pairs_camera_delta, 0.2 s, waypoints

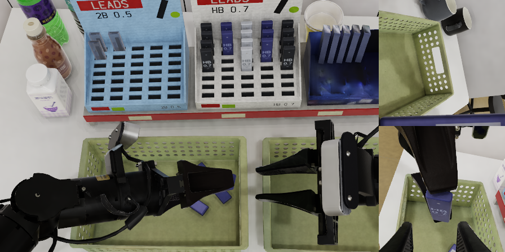R 97 70 623, -89 8 44, 5 -96 27, 25. L 27 76 666, 93 -8 35, 32 -23 -92, 87. Camera 879, -10 -45 -89

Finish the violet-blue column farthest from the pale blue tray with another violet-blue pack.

R: position x=-5 y=-4 z=+4 rotation rx=+0.0 ry=+0.2 rz=+0.4 grip=-1 | L: position x=-2 y=-4 z=-22 rotation rx=-0.1 ry=+5.0 rz=-2.8 grip=-10
